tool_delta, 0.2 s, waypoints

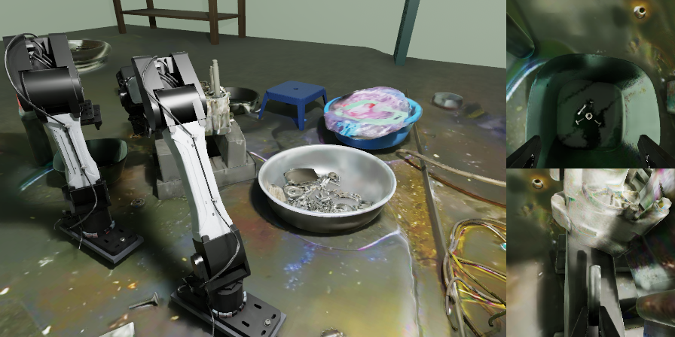R -289 399 895, 0 67 75, 94 -25 23, 11. L -512 389 873, -20 83 52, 93 -1 37, 87. Camera 565, 0 52 86, 100 0 0

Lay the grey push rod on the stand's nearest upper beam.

R488499507500497499494 L500500500500500500499
